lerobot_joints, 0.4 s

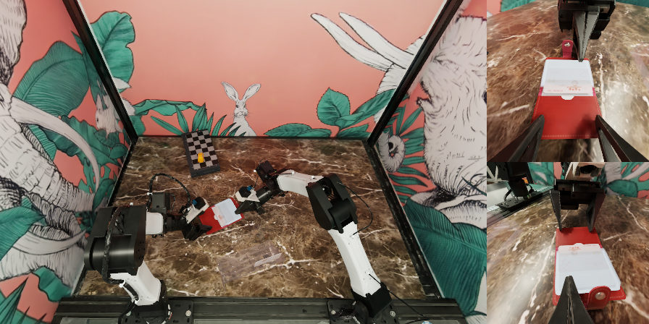R joints 32 142 101 -39 -65 -77, 332 73 25, -39 82 -43, 91 42 -2, 0. L joints 5 96 31 3 50 52, 296 196 23, 35 -74 -57, -88 -46 6, 71. Camera -124 67 878, 64 -1 -77, 0 -100 2
{"right_j1.pos": 31.5, "right_j2.pos": 141.6, "right_j3.pos": 100.8, "right_j4.pos": -38.7, "right_j5.pos": -64.6, "right_j6.pos": -77.3, "right_grip.pos": 0, "left_j1.pos": 4.6, "left_j2.pos": 96.3, "left_j3.pos": 30.6, "left_j4.pos": 2.9, "left_j5.pos": 50.1, "left_j6.pos": 52.2, "left_grip.pos": 76}

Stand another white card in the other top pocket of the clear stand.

{"right_j1.pos": 31.5, "right_j2.pos": 141.5, "right_j3.pos": 100.3, "right_j4.pos": -38.2, "right_j5.pos": -64.5, "right_j6.pos": -77.4, "right_grip.pos": 0, "left_j1.pos": 2.6, "left_j2.pos": 95.7, "left_j3.pos": 27.8, "left_j4.pos": 11.4, "left_j5.pos": 48.6, "left_j6.pos": 49.1, "left_grip.pos": 100}
